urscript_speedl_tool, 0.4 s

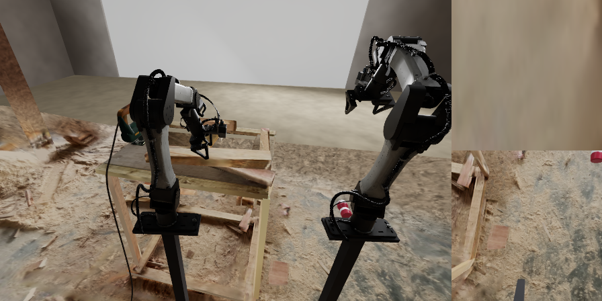R 485 288 765, 3 89 45, 100 -1 -4, 94. L -73 471 803, 38 93 4, -10 8 -99, 93. Camera 1292, 0 51 86, 100 0 0

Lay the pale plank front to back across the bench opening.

speedl(in_tool([0.000, 0.000, 0.000, 0.00, 0.00, 0.00]), a=5) # right
rq_move(0) # right
speedl(in_tool([-0.009, -0.005, 0.025, -0.23, 0.00, -0.09]), a=5) # left
rq_move(0) # left
